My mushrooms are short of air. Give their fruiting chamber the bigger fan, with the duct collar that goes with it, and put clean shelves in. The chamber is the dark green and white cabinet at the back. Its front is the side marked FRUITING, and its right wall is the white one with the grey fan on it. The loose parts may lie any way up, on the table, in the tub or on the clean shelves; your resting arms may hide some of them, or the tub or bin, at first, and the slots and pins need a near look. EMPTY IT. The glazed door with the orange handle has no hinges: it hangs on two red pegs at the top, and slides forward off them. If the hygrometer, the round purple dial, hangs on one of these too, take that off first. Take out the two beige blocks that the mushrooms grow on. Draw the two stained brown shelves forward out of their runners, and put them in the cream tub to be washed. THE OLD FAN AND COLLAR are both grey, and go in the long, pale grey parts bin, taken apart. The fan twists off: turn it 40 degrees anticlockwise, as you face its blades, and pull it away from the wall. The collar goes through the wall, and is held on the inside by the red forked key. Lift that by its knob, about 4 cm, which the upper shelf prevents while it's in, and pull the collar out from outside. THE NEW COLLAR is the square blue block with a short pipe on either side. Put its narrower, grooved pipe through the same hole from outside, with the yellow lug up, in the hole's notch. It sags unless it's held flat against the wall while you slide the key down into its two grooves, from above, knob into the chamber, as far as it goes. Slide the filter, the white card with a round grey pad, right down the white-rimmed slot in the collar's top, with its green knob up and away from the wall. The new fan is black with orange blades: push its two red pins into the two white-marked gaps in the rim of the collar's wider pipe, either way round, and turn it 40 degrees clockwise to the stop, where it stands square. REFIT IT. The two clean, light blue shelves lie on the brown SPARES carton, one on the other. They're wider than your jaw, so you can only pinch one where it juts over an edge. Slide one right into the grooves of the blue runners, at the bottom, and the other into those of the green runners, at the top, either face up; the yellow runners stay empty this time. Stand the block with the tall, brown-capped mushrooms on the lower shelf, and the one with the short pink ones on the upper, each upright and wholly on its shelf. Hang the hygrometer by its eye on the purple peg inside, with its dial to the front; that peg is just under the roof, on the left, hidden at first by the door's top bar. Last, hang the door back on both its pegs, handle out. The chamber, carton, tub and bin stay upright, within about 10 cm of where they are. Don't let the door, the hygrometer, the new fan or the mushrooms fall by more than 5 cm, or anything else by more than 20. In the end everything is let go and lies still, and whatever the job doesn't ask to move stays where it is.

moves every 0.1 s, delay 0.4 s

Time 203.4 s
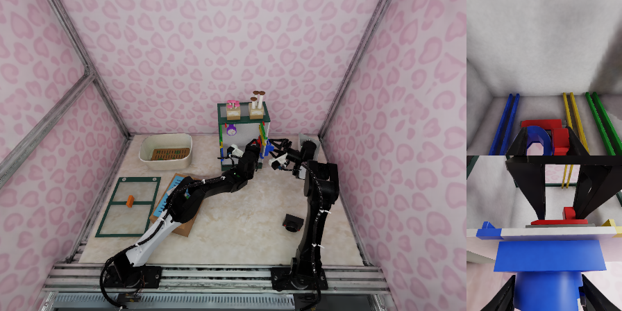C551 R544691421417500555500400501062 L527686421523503597503400502039

R500500500500500500518 L500487500502500497500
R500500500500500500518 L500487500502500497500
R500501501499501500512 L500487500502500497500
R494506502497502501500 L500487500502500497500
R493507502496502501500 L500487500502500497500
R494507502496502501500 L500487500502500497500
R494507502496501500500 L500488500502500497500
R496507501497501500500 L500488500502500498500
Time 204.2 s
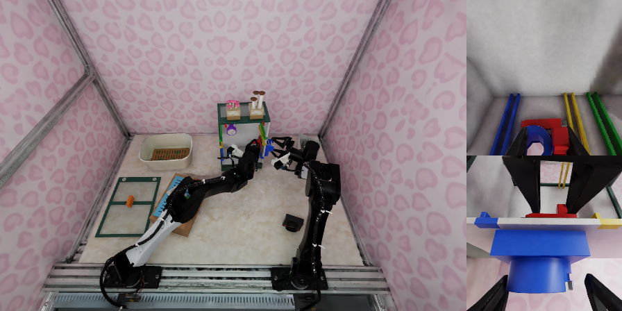C551 R547689421416499554500400497078 L527686421523503597503400503039

R499506500 L503492485
R502504500 L506496471
R502503500 L505499466501500499500
R502502500 L508496459
L507496456
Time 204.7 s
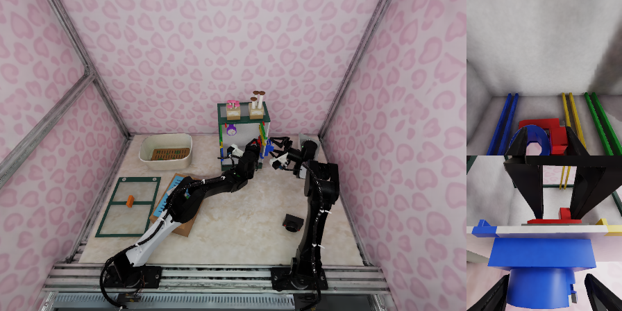C551 R545690421416500554500400500078 L527686421523503597502400502039

R514501494 L493496457500502502500
R526500488 L481494459499503505500
R525499489 L481490473500502504500
R518491484499499499500 L474487485500503506500
R505485478498498498500 L467493491498504509500
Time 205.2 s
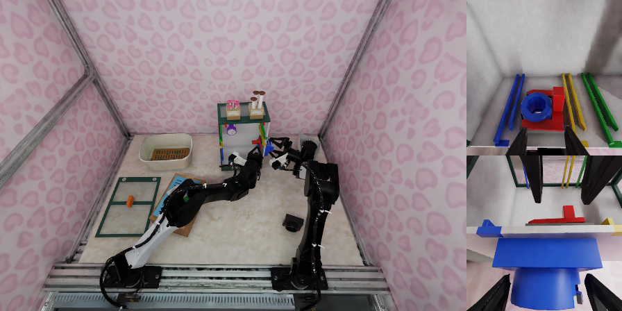C551 R545691421416500555500400501078 L529687407525504597504400503039

R500481472496497498500 L457505491495505515500
R498480478498497498500 L465505496496504513500
R489481476495497498495 L468506493495506514500
R482486471490497498495 L470510487494508516500
R475486465486498497500 L465514482492509519500
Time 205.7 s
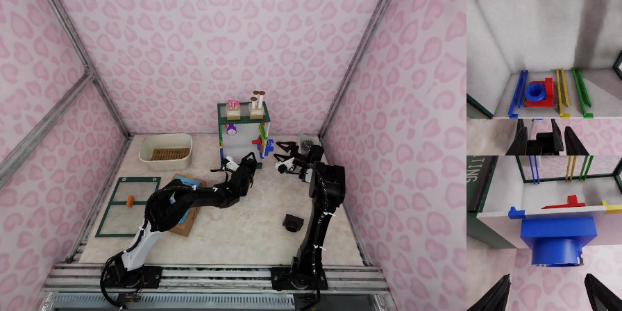C551 R552693416419504558500400507078 L519683397528509596511401506039

R479486475490498497500 L474512487494507515500
R476489475489499497495 L473510487494507516500
R475496474485500497495 L470515485492508517500
R471497468481501497500 L462519482490509520500
R467492467481501496495 L458515482490509521500
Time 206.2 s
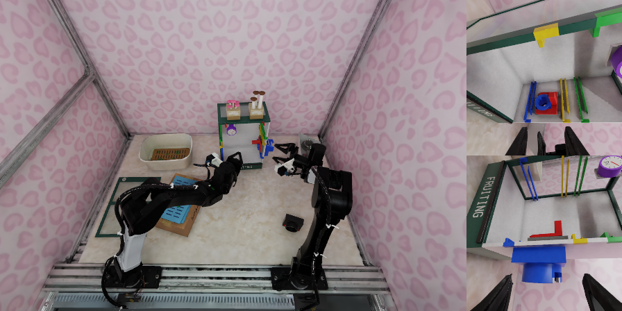C551 R547686406418511556497401516074 L505680394531517593524403510039

R467491468481501496495 L458513481491510521500
R468496469480502496500 L460517479490511521500
R468499469479502496500 L460522479489511522500
R468501468477503497500 L460524478488511523500
R469499469478503497500 L461525478488511523500
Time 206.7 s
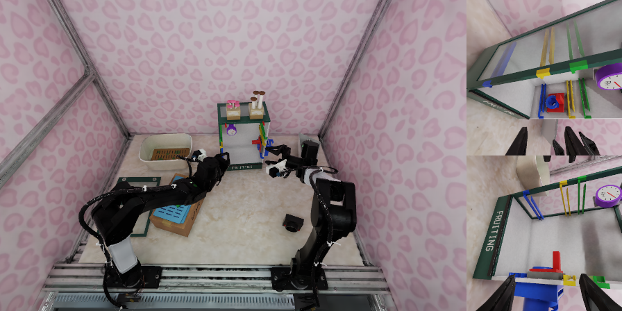C551 R536681395418524552492405531066 L491676390535528590539409513039

R469497470478504497492 L460522478488512522500
R469496472478504497492 L460519478488512522500
R469493474479504497495 L462518478489512521500
R468488477481504497495 L462519477488512521500
R468485477481505497495 L462519477488512521500
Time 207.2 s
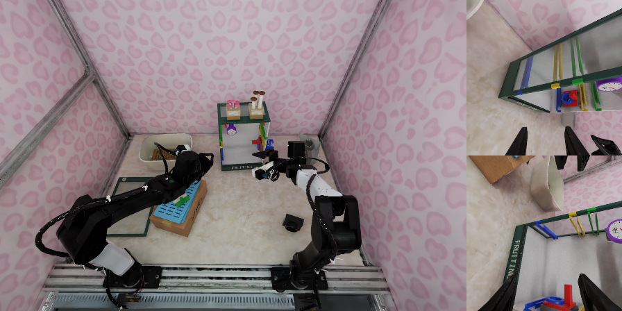C551 R521679383420540545487415551063 L474673385536540584557419514039

R468484477482505497500 L461517477488512521500
R468485477482505497500 L461513477488512520500
R467486478482505497500 L462510477489512520500
R468487478482505497500 L462511477489512519500
R466489479481505497492 L462512477488513519500
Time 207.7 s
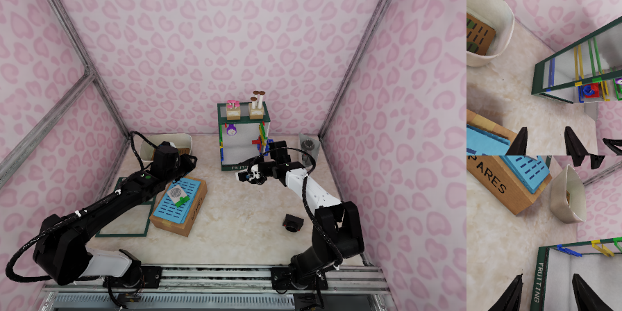C551 R507679372424555534482431571052 L457672379534555577573434515039

R465494480479505496492 L461513476487513519500
R465498481479505496500 L462512476487513519500
R465499481479505496500 L463511475487513518500
R464498481479505496500 L462510474487513518500
R463496481480505496500 L462510475487513517500
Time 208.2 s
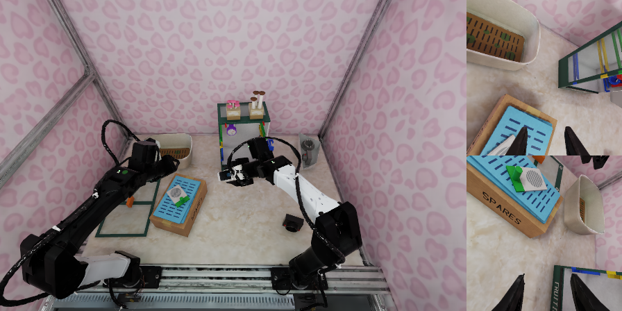C551 R492674363427564523480447583047 L440670374527567569586451513039

R461497482480505496495 L462509475487513517500
R461500483479505496495 L463509474487514517500
R461501484480505496500 L464510475487514516500
R460505486480504496500 L477512480488512511500
R463507487482504496500 L491514486490509507500
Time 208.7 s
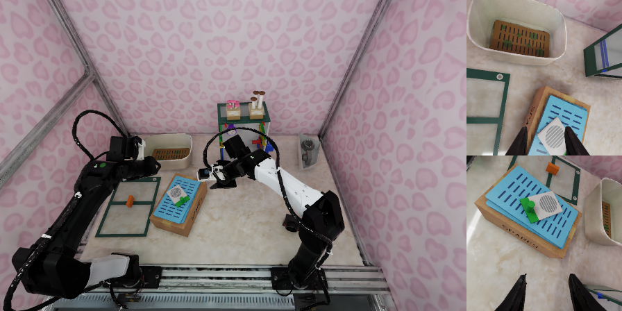C551 R477674355432572509479469593044 L422668368517577561595472509039

R466508490484503497500 L501516492491507503500
R474506491487503498500 L503515495493505501500
R480507492490502500500 L502514497494504500500
R485507493493501501500 L502513498494503500500
R486508495495500502500 L502512499494502499500
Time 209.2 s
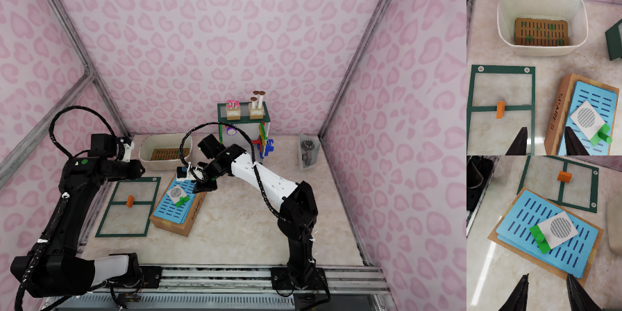C551 R461676350436577496481489598040 L410666362510583555599487501039

R486509496496500503500 L501510499495501499500
R485510497497500503500 L501505499
R486511497497499503500
R486510498498499503500
R486511498498499503500
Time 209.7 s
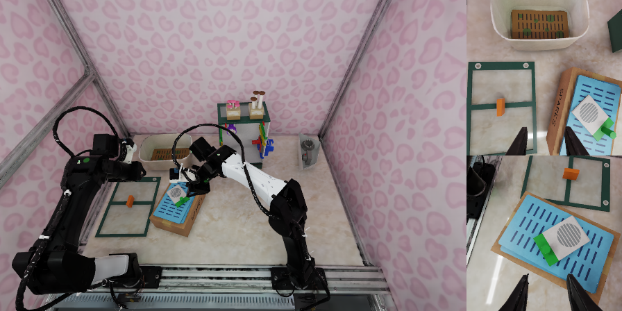C551 R456679348438578492484497599040 L411669361511586550599488498039

R487510498498499503500
R488508498498499502500
R490505499498499502500
R491504499498499502500
R491502499498499502500
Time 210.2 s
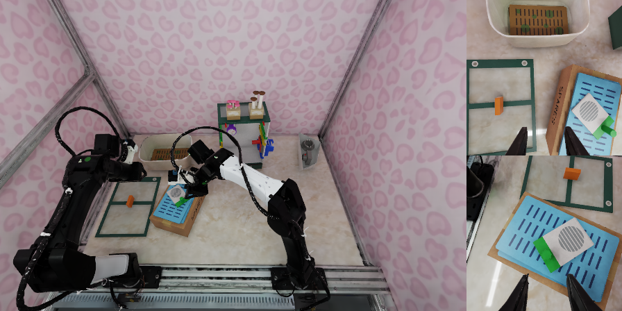C551 R454682348438578492484498599040 L411670361512587549599488498039

R491502499498500503500
R492501499498499503500
R493498498499499503500
R496497498
R497497498
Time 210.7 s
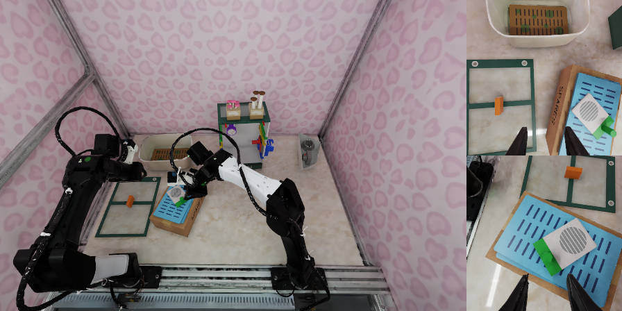C551 R454684348438578491484498599040 L411670361512587549599488498039

R499498499
hold
hold
hold
hold
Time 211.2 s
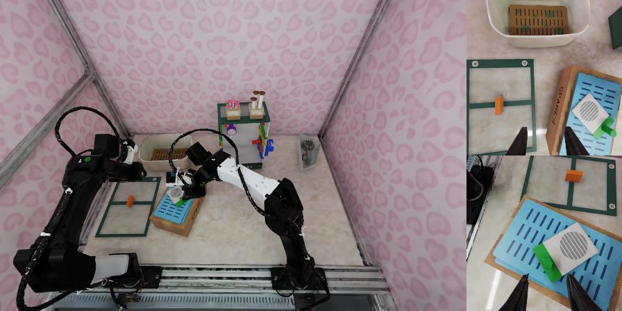C551 R452684348437577490483499599040 L411670361512587549599488498039

R496506500
R493513499
R493514499499501499500
R494517498
R496518498
R497517499
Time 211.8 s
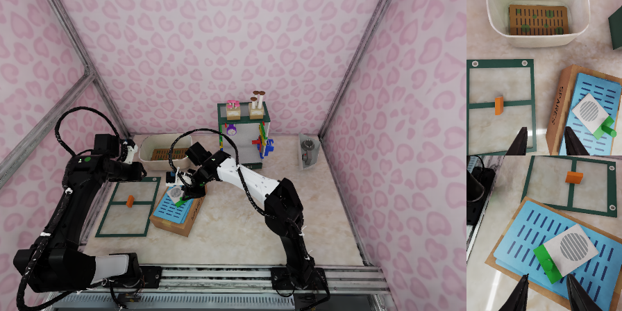C551 R451684348436576490483499599040 L411670361512587549599488498039

R497517499
R497516499
R498516499
R498516499
R500515499
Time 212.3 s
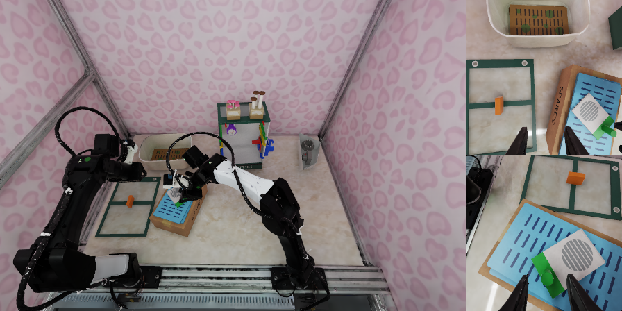C551 R448688347436576489483500599040 L411670361512587549599488498039

R501512500
R502510500
R503509500
R503508500
R503508500
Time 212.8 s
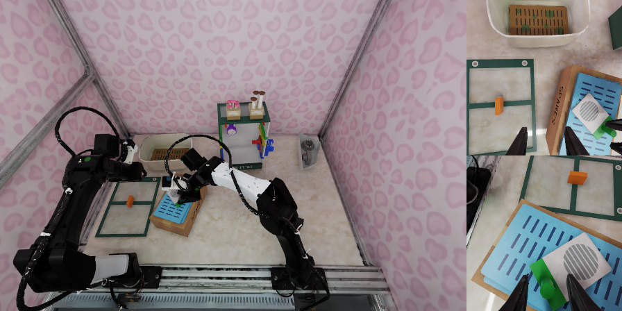C551 R446691347435575489483500599040 L411670361512587549599488498039

R503507500
R502506500
R502504501
R501502501
hold
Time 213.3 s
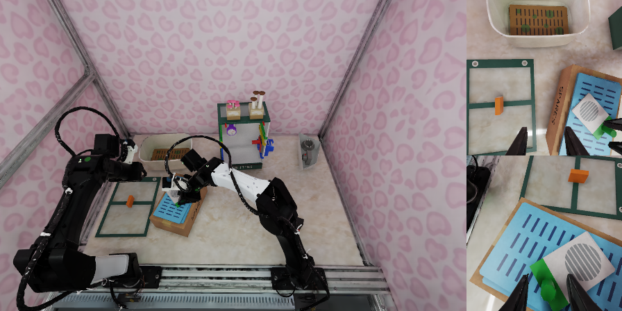C551 R446692347436576489483500599040 L411670361512587549599488498039

hold
hold
hold
R500499500500500501460
R500499500500500501460
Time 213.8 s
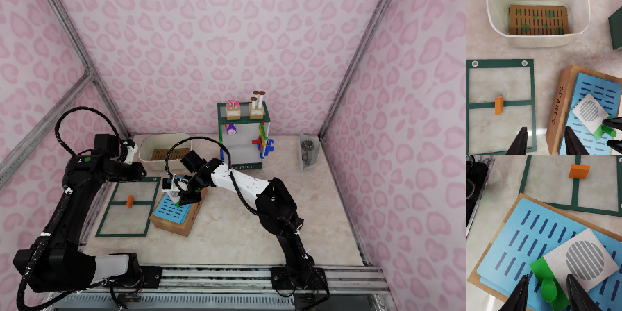C551 R447693347437577490484500599040 L411670361512587549599488498039

R500499500500500501484
R501499500500500500486
R501499500500500500486
R501499500500500500486
R501486500
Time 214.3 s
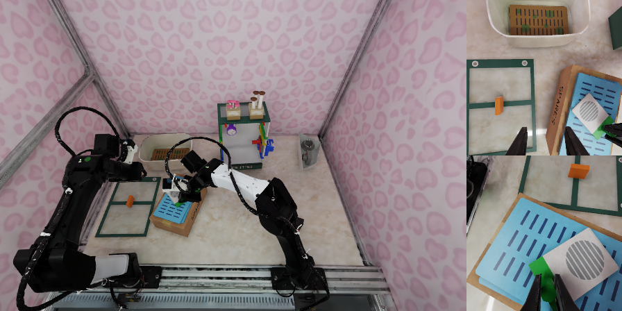C551 R447694347437577490484500599014 L411670361512587549599488498039

R501474499501500501490
R501469499
R500466500500500501490
R500472500
R501480500
R502489499
R501491499
R500490500
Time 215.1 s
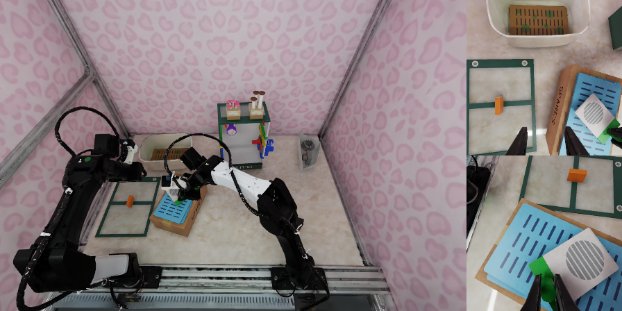C551 R447689347437577490484500599014 L411670361512587549599488498039

R499490500
R499491501
R499494500
R499496500
R500497500
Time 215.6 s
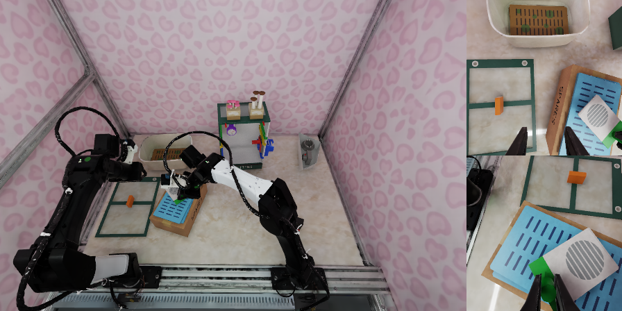C551 R447687346437577489484501599014 L411670361512587549599488498039

hold
hold
hold
R513497494497502502490
R526494488495505503490
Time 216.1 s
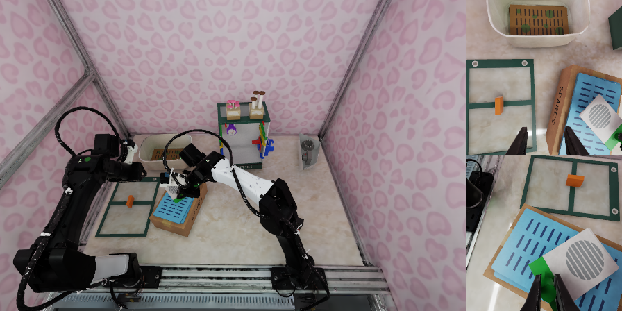C551 R447685347437577490484500599014 L411670361512587549599488498039

R538491481492507505490
R530483487495507507490
R527478490496508510490
R527482488495508510490
R535489483492509508490
R527490488493507507490
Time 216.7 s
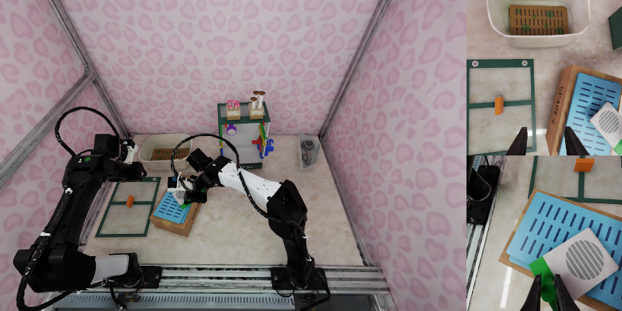C551 R456687341438577487489508599014 L411670361512587549599488498039

R525488492493507508490 L514507498501506500500
R526489495491508509490 L527514496502511500500
R533493494489510508490 L537521493502516500500
R533491497487511508490 L542527494501518500500
R530490500487511508490 L540528498501519500500
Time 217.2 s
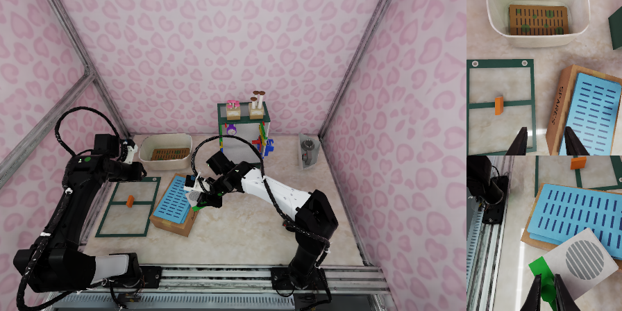C551 R468681336431572489500514599014 L411670361512587549599488498039

R527492501486510508490 L538528500501519500500
R528495504484510508490 L528534502501514500500
R529494506483511508490 L519541503500510500500
R524495504485508507490 L511538503500506500500
R526494503484509507490 L508524504501505500500
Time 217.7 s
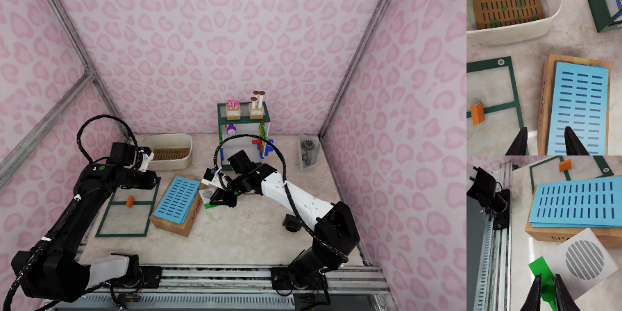C551 R481678337424565492514528595014 L424677358520586546597488480039

R529493505482510508490 L508512505502504500500
R534492510479513509490 L507507504501504500500
R535492513478514510490 L506509501499504500500
R533491513477514510490 L505510499498504500500
R531491515477514511490 L505510499498504500500
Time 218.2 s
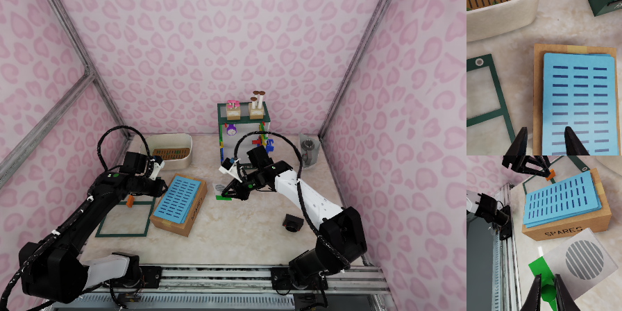C551 R492675343418557496526544586014 L429688357524587544595488473039

R519493509483508509490 L504510499498503500500
R518493511483508509490 L503507498
R521491513482510510490 L502503499
R517492510485508508490
R521492513484510509490
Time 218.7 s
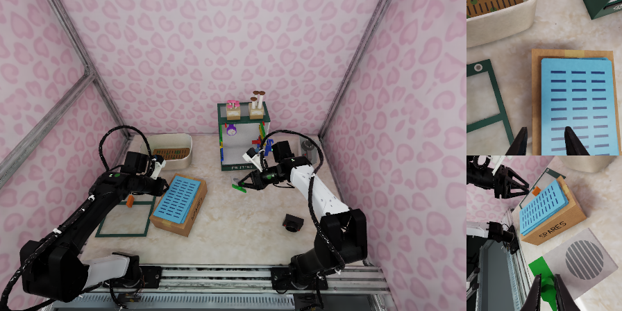C551 R508671353413548504539565565014 L430688358525586545595488470039

R523490514482511510490
R528488519479513511490
R533488523478515512490
R530488521478515512490
R529488520477515513490
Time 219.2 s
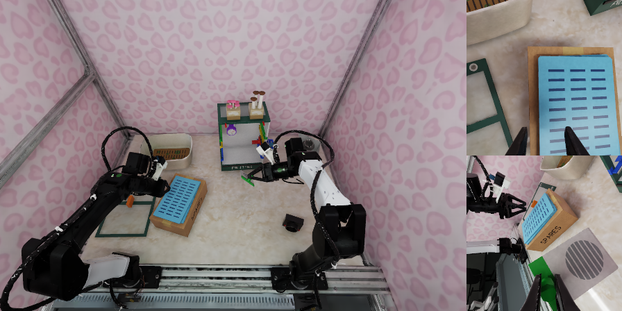C551 R516668359410543510542577548014 L430689358525586544594488469039

R529488522477515513490
R529487524477516513490
R528488526478516513490
R527488526479515513490
R519491520485511511490
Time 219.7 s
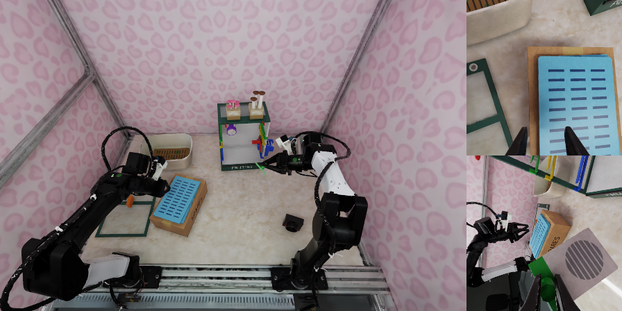C551 R531664370410537522541589520014 L430689358525586543594488469039

R518493524486511510490
R518494528485512510490
R516494526488510508490
R512494532488510508490
R506493537487510508490
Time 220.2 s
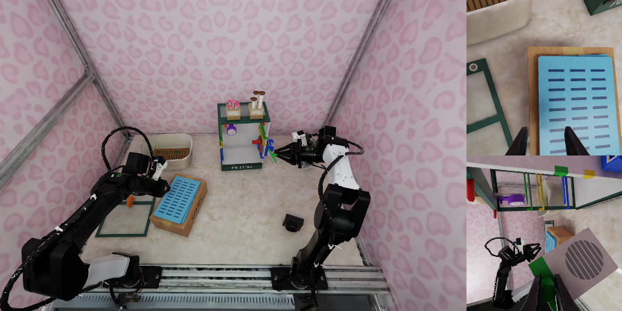C551 R542659380412533534532594492014 L430689358525586543594488469039

R504493539488509507490
R502495543489510506490
R499498545489510505490
R498499549489510504490
R499501538492508503490
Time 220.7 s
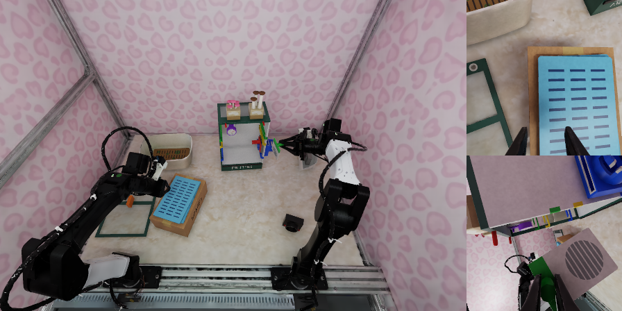C551 R548656392414531541521594473014 L430689358525586543594488469039

R500502537493508502490
R499502534493508502490
R498500537495507501490
R497502534495507501490
R498504528496506500490
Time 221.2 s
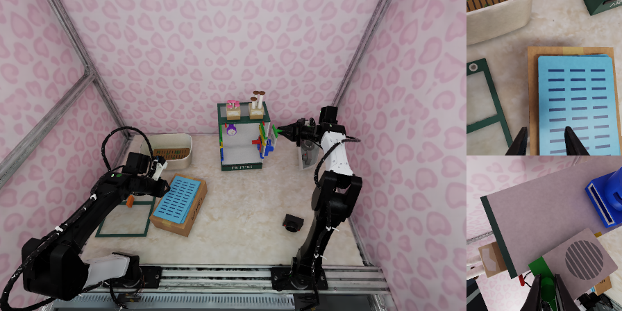C551 R547653407416530546510591459014 L430689358525586543594488469039

R500505520497505499490
R499509514499503499490
R498513510
R496516509
R495519509500502498490
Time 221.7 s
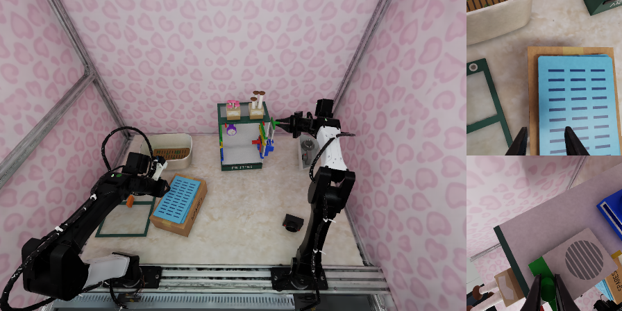C551 R547651417419531549504587452014 L430689358525586543594488469039

R495520508
R496518508
R497513507502502498490
R498508506503501498490
R499506505503501498490
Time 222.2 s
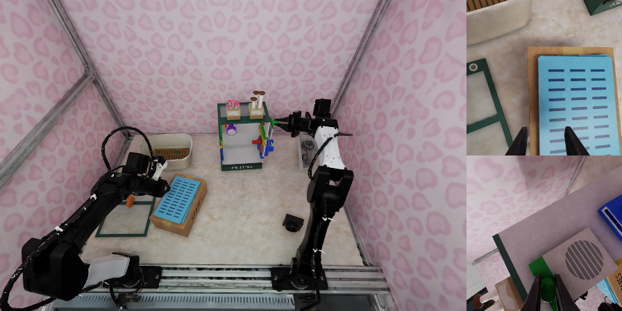C551 R546653419419531550502586449014 L430689358525586543594488469039

R499503504503501498490
R499504504503501498490
R499504503503501498490
R499505503502501497490
R499503502502500498490
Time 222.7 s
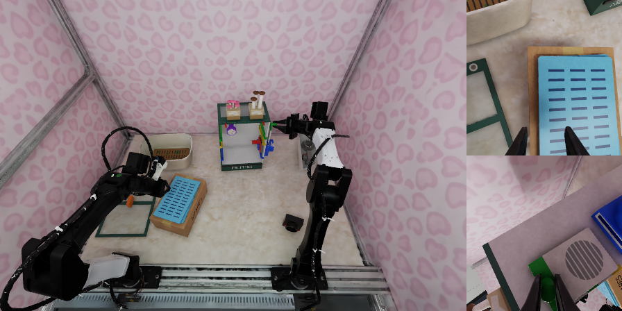C551 R545657420419532550502586448014 L430689358525586543594488469039

R499498501503500498490
R500498501
hold
hold
hold
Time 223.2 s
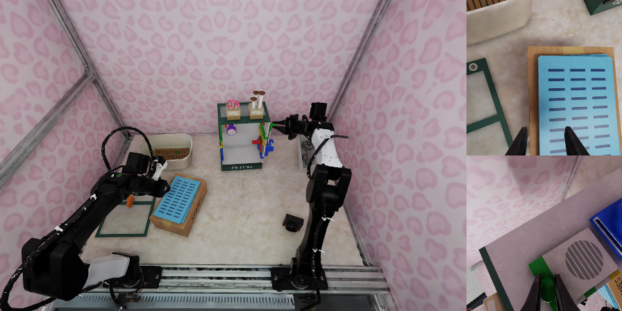C551 R544658421420532551502586448014 L430689358525586543594488469039

hold
R502504499498500501490 L500506500
R504508500497500502490 L499512499
R504508500497500502490 L499517499
R504506500 L500516501
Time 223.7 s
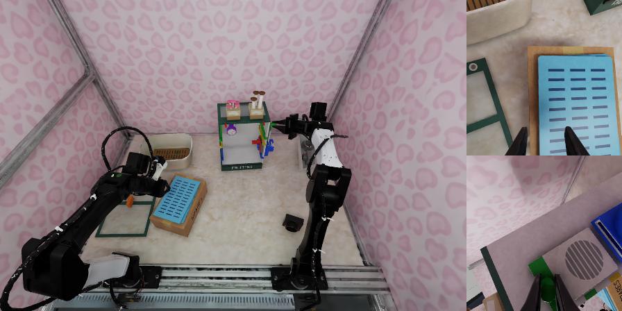C551 R545658421421532551503587450014 L430689358525586543594488469039

R503504500 L500511505504499499500
R503504500 L501507508505499499500
R502504500 L501505509505499499500
R502504500 L501504509505499499500
R502503500 L500504506504499500500
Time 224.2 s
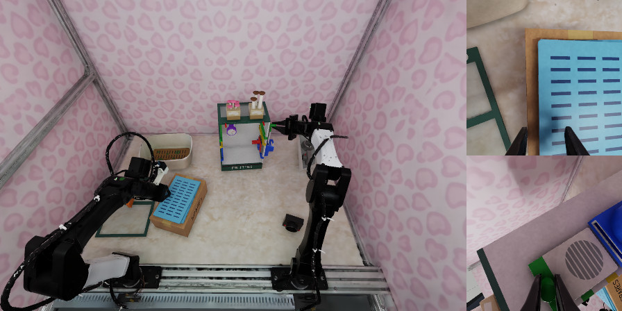C551 R545659421420533551503586449014 L430696355525588540594487469039

R502503500 L499504503
R502503500 L503504500
R501503500 L507504498
R500503500 L510504496
R500504501 L511505495
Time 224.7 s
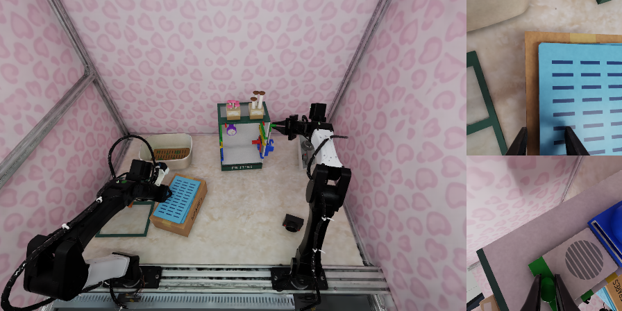C551 R545659421420533551503586449014 L431698357526586543594487469039

R500504501 L512505493
R500504501 L514504492
L516504491
L516504490
L516504490
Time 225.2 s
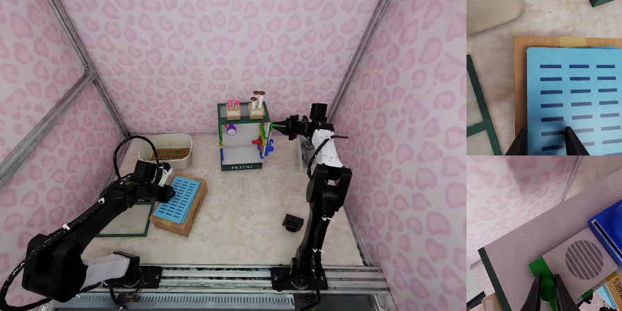C551 R545659421420532550502586449014 L434698357526586545594488469039

L516504491
L516504491
L515504492498498500500
L509504495498498500500
L503503497498498500500
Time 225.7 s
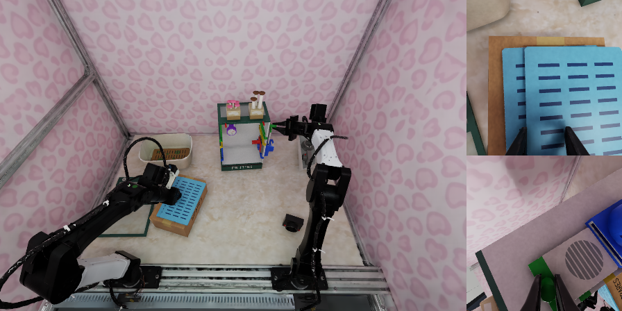C551 R545660421420532550502585448014 L442698355526585545594489468039

L500503499
L500504499
L497500500498499500517
L494497501498499500517
L494490500498499500509
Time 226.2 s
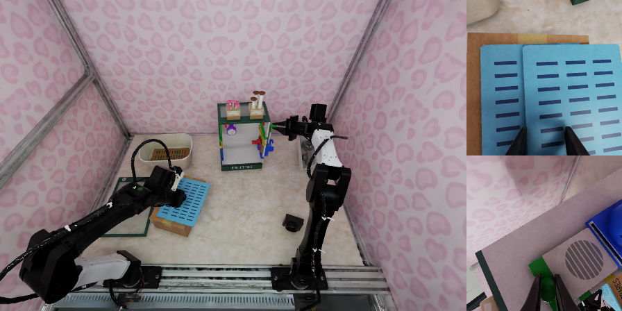C551 R545660421420532550502585448014 L446698353526585545594488469039

L494483500
L495483501
L497480503
L497481503
L497479503
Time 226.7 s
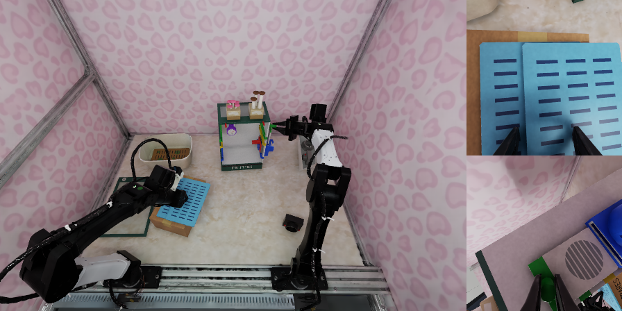C551 R545660421420532550502585448014 L446697352525587543594488469056

L498481505
L498483504
L498484504
L498482504
L498481505503500499500
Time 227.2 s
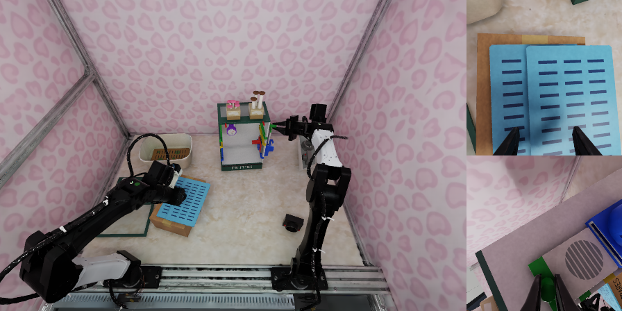C551 R545660421420532550502585448014 L445693352524587542595488470056

L498481505503500499500
L498485504503500499500
L498487504503500499500
L498489504
L498489505503500499500
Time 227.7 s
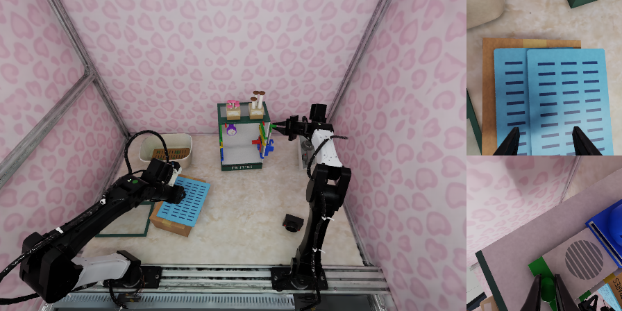C551 R545660421420532550502585448014 L445690352524588542595488470056

L498489505504500499500
L499488506504500499500
L499489505503500499500
L500491504503500499500
L499495501
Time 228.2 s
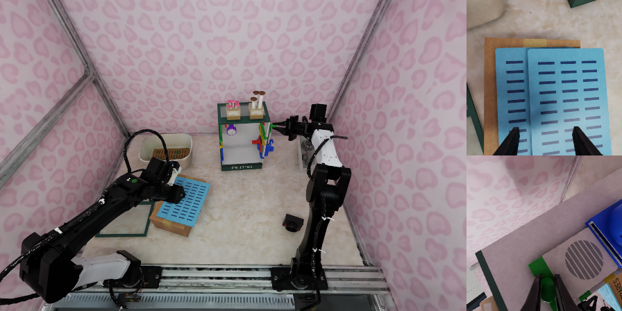C551 R545660421420532550502585448014 L445689351524588541595488470056

hold
hold
hold
L500502500
L500502500
